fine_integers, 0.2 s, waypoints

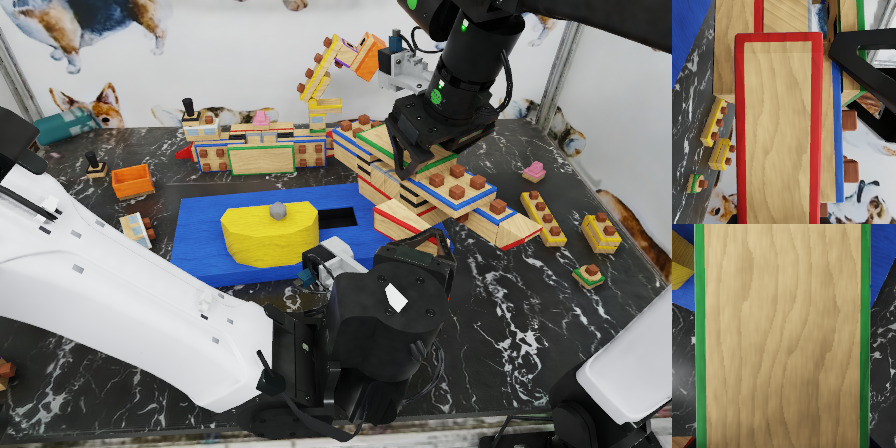R 282 -169 208, 27 13 -95, 49 -87 2, 64. L 160 -154 177, 88 -47 -8, 9 0 100, 32. Camera -158 -35 505, 74 -4 -67, -6 -100 0
28188,-16862,20818,-29469,-7735,-4593,6385,16046,-15385,17686,14472,9109,7757,3203

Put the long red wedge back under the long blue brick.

28183,-16857,20814,-29466,-7730,-4595,2354,16058,-16418,18009,14151,9127,7940,0
